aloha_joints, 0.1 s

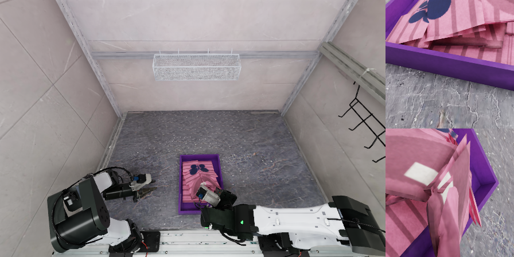R joints 82 84 47 -32 50 8, 168 -39 116, 79 12 -59, 57 -49 66, 12. L joints 29 88 33 -54 63 115, 206 245 86, 30 -86 -41, -95 -31 -6, 30. Camera -51 68 801, 64 0 -77, -1 -100 0
[0.502, 1.538, 0.579, -0.943, 1.103, 2.002, 0.32, 1.428, 1.461, 0.814, -0.565, 0.872, 0.146, 0.13]

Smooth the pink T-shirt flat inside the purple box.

[0.502, 1.538, 0.579, -0.943, 1.103, 2.002, 0.33, 1.410, 1.389, 0.740, -0.509, 0.830, 0.113, 0.07]
